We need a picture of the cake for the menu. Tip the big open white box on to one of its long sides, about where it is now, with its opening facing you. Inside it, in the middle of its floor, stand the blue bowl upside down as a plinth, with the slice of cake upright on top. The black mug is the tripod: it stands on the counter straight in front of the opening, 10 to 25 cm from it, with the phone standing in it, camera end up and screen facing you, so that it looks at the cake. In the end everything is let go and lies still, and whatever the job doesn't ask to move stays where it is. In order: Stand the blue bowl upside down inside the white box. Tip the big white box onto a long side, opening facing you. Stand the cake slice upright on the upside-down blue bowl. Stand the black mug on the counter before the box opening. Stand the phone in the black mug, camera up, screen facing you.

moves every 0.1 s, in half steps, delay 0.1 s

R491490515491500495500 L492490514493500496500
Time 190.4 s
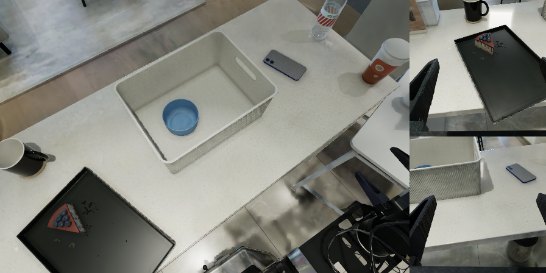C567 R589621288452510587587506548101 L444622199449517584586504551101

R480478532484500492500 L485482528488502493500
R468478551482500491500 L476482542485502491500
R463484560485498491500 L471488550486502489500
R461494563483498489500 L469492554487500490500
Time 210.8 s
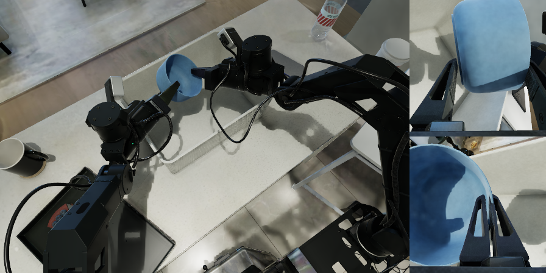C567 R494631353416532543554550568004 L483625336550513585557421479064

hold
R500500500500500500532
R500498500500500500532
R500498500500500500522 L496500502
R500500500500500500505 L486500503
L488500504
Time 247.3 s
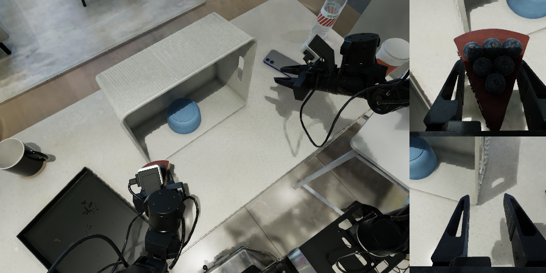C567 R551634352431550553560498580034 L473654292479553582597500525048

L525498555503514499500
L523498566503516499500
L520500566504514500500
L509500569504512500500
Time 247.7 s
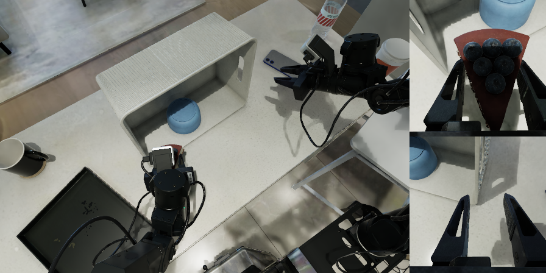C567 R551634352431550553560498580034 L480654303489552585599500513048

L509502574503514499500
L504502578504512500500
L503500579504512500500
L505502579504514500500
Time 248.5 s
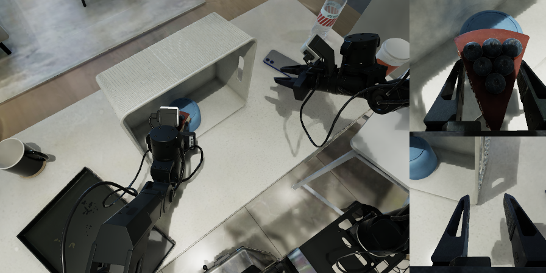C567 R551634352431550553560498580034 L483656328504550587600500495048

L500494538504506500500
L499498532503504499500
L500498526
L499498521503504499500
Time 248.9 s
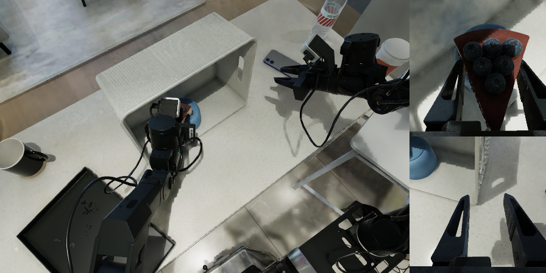C567 R551634352431550553560498580034 L484656335508549587600500491048

L500496519
L498496518502502501500
L500496519502504501500
L499496516
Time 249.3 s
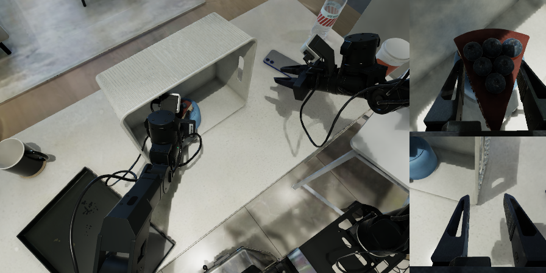C567 R551634352431550553560498580034 L484657338510548587599500489048

L498496511
L497496505
L498496503
L499496502
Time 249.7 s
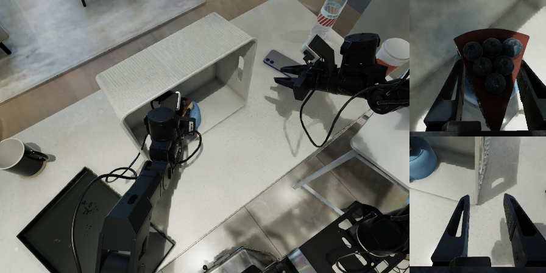C567 R551634352431550553560498580034 L484657340511548587599500488048

L499496502
L499496502
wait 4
L500504512500500500504
L502508520
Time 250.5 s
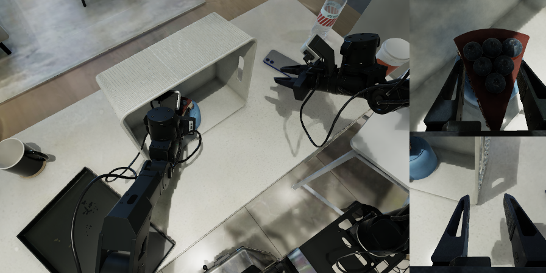C567 R551634352431550553560498580034 L484656340511548587599500488048

L503512521497500501500
L504512517
L502506515
L503508511
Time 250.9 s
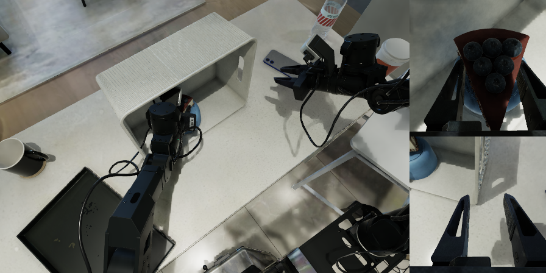C567 R551634352431550553560498580034 L485659344511549586599500488048

L501512506
L501516503
L501514503
L501508503500500500532
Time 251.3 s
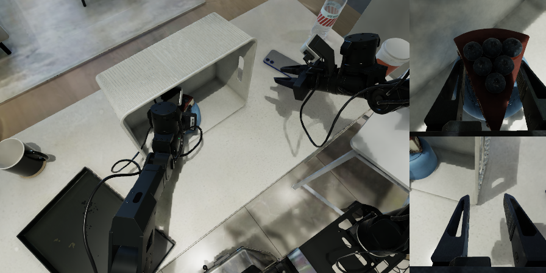C567 R551634352431550553560498580034 L485660345511549587599500488048

L500506500498500499532
L499504497498500499520
hold
L500504500
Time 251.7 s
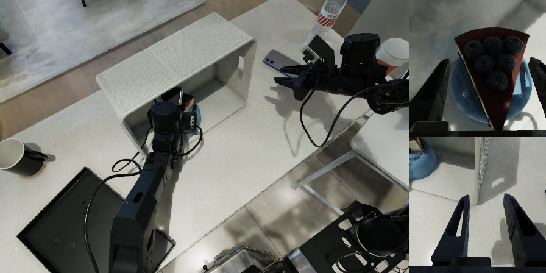C567 R551634352431550553560498580034 L485661345511549587599500488079

hold
hold
hold
hold
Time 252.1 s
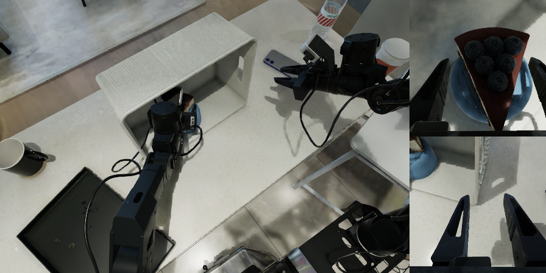C567 R551634352431550553560498580034 L485661345511549587599500488079

hold
hold
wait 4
L496494472
L493488444
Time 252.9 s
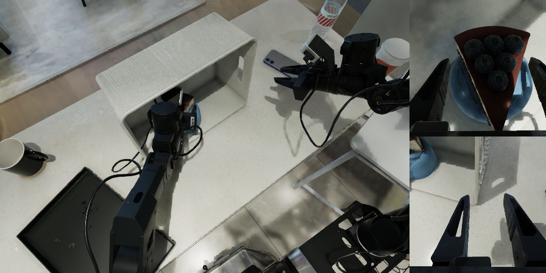C567 R551634352431550553560498580034 L485661344511549587599500488079

L493482428
L494476426
L496482422
L497490448
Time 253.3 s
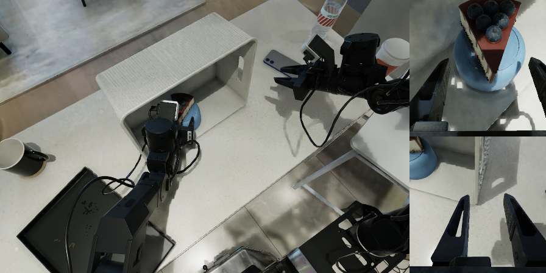C567 R551634352431550553560498580034 L483658332511549587599500488079

L506490449
L513488437
L520486423
L514488450
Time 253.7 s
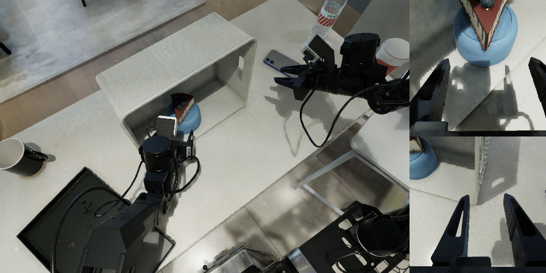C567 R551634352431550553560498580034 L484657320510549586599500488079

L512488451
L513486437
L519486424
L517488449
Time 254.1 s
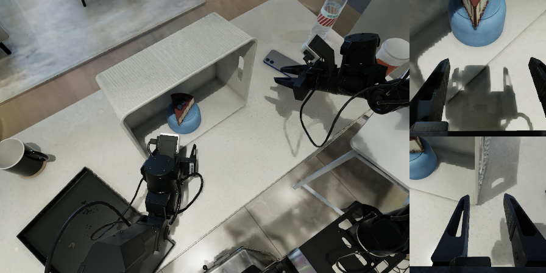C567 R551634352431550553560498580034 L486655309510549586599500488079

R503504507498500499540 L506488449500498500500
R506508513497500498540 L497484437500494500500
R508508517498502499540 L497482432499494502500
R512512522499502497528 L485476437499490502500
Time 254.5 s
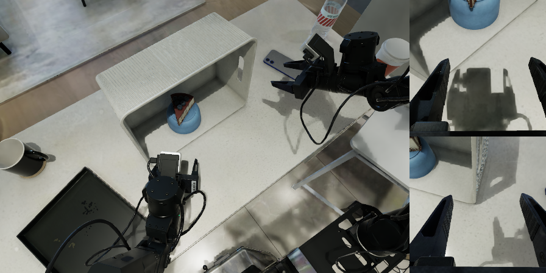C567 R551635353432551552560499580074 L486653298508550586600500491079

R515514526498500496516 L467476440498484499500
R515514528495500497505 L463476446498484499500
R514514527 L457474452497482501500
R514514527498500496500 L446474455497478501500
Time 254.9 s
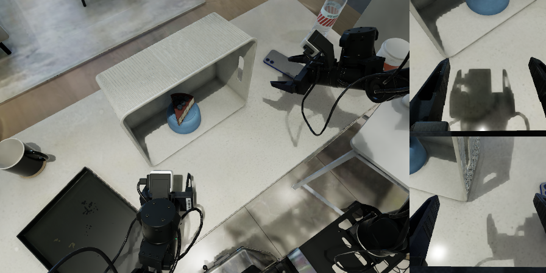C567 R554637358433553551560499580095 L481649287499551586600499501079

R515516526 L440472456497476501500
R510508518 L462484470498484499500
R510510518498502496500 L460484473498486499500
R511512523 L445482468497480501500
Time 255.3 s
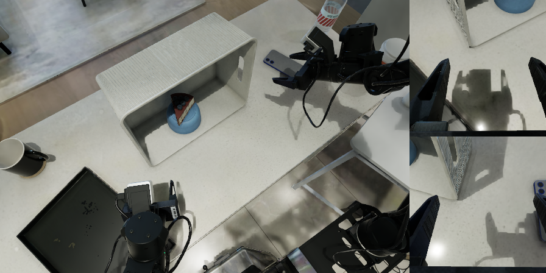C567 R556640362434555551560499580095 L472645281488553584599499515079

R514514527498500496500 L435476464497476501500
R517516529 L434478473497478501522
R516516531497500498500 L428482479497478501521
R515514528498502496500 L433486482500480500511
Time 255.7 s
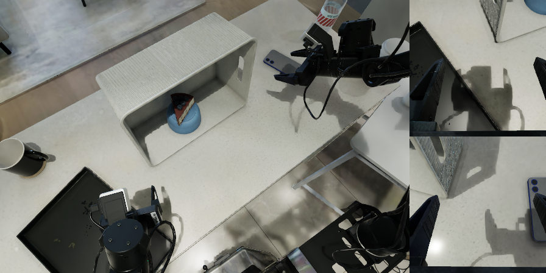C567 R559643367435558550560498580095 L459642275475555580595500530094

R514514527496502495500 L433488494500480500500
R515514528 L429490501500480500500
R515514528498500496500 L431490505499482502500
R516516527 L433494513502484501500
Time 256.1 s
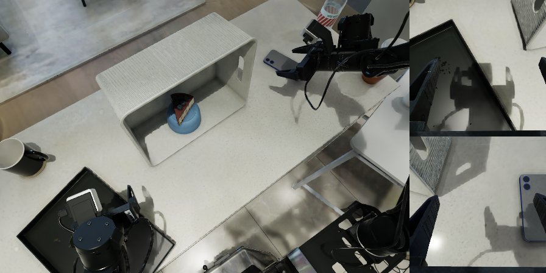C567 R562645373437561549561498580095 L446641274464556575590500543100

R514514527497500498500 L431498521502486501500
R515514528498500496500 L428502526502486501500
R515514528498500496500 L428502526501486503500
R514512527498502496500 L428504529501486503500
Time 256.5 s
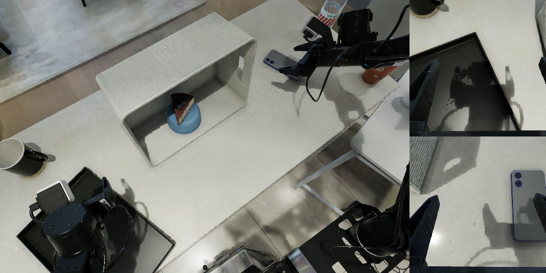C567 R564649378439563548560498580095 L432640277456555571585500552100

R514512527 L430504530502486501500
R510508518 L455502519500492500500
R510510518497500498500 L455502519500492500500
R512512522 L442502525502490501500
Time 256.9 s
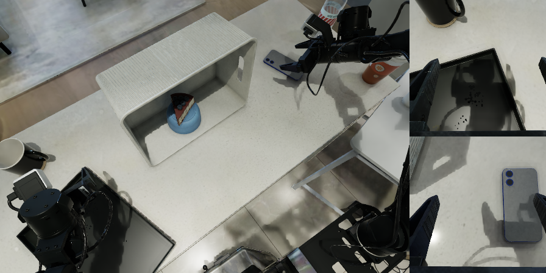C567 R567651382440565547561499579095 L420641282450554568581500559100

R515514528498500496500 L430504530502488501500
R512510519 L453504518499492502500
R510510518 L454502521499492502500
R512510522499500497500 L442502525502488501500
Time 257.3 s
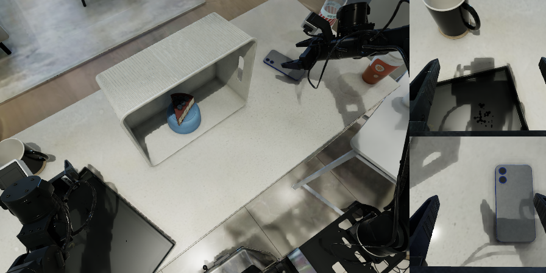C567 R569653386441567546561499580095 L409642286446554564577500564100

R516514527498502496500 L430504530502486501500
R510510518 L453506518500492500500
R509508520498500496500 L454502521502492501500
R512512522 L440502524502488501500
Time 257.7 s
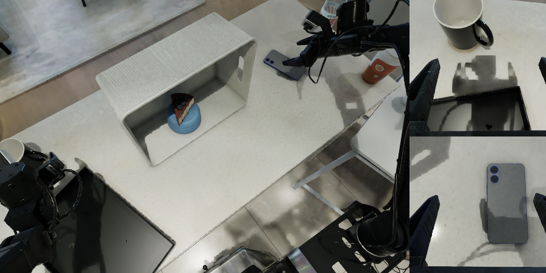C567 R571655390442568545561499579095 L399643291441554561572500569100

R516514527498502496500 L433502529502486501500
R513512517 L452504517501490503500
R508508517 L463502517501494503500
R507504516499500497500 L464500516500494500500
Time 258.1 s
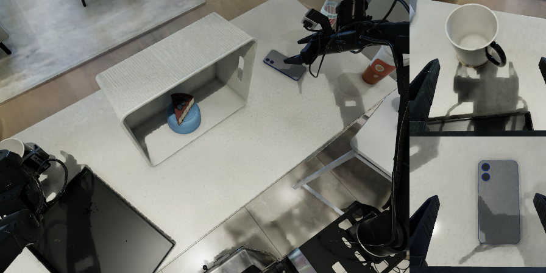C567 R573658393444570544561499579095 L388643295437553557567500574100

R509506515 L466500514502494501500
R509506512 L470500510502494501500
R506506509 L478500510
R506504506 L481500507500496500500
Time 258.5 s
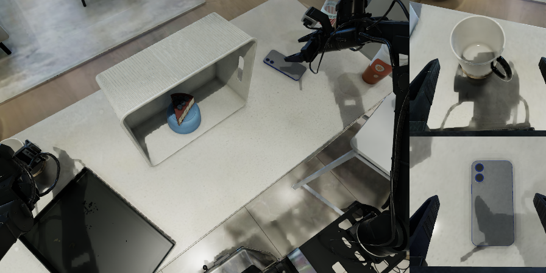C567 R574659396444571543561499579095 L383643298435552555564500577100

R506504506 L482498506
R506504506499500497500 L484500507499496502500
R504504505 L484500507
R503502507 L487502506
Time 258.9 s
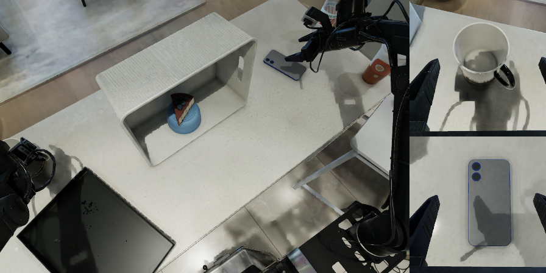C567 R575659397445571543561499579095 L379643299433552553563500578100

R504502505 L491500504
R503502502 L494500501
hold
hold
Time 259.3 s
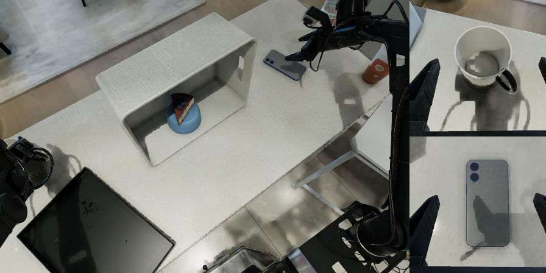C567 R575659398445571543561499579095 L378643300433552553562500579100

hold
R505524503495500492500 L493516500496502495500
R508546503491500488500 L487532502492508490500
R506566501487500487500 L479552503488512485500
R503566499489500488500 L475558506486512484500
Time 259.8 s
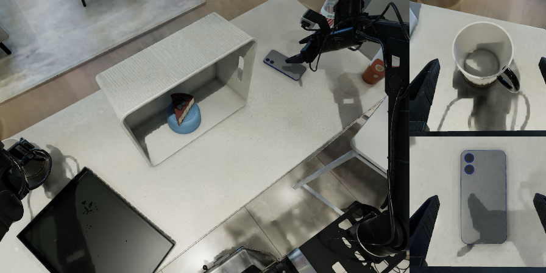C567 R577665398450576541561498579095 L377647300438557554565500576100

R497542501494500491500 L481538505490508489500
R493530500496498495500 L482526510495504497500
R493528503498498496500 L482520517
R496528502498500496500 L483520520501502498500
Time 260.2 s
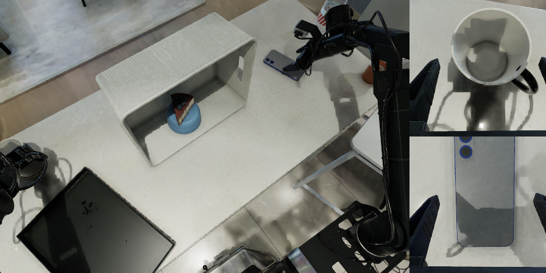C567 R578674398454581537561499579095 L373655302444564553569500573100

R495522497 L489518510
R495516497497498498500 L490514505
R496514500 L492510509
R494514501499500497500 L493508512
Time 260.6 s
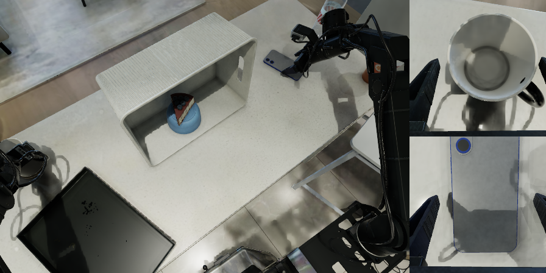C567 R578678398455582535561499579095 L370658304445564553569500572100

R496518500 L492512509
R494516499499498497500 L492512509
R494516499 L490510508
R493512500498500499500 L493508507
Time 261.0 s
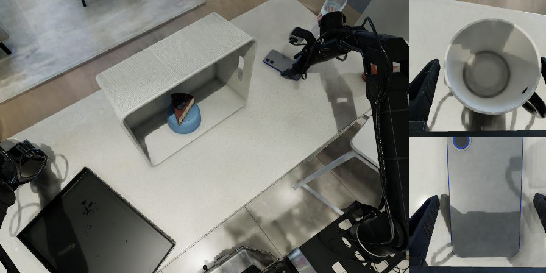C567 R578681398457583535561499579095 L369660306445564553569500572100

R494508499 L497504505
R496506500
R497504498
R497506498
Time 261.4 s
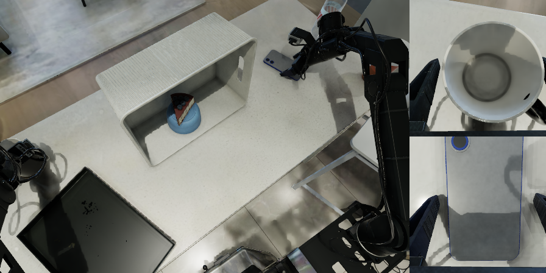C567 R578682399457583535561498579095 L368661306445564553569500572100

R497506498
R497506498
R495504497
R498504496
R499504497
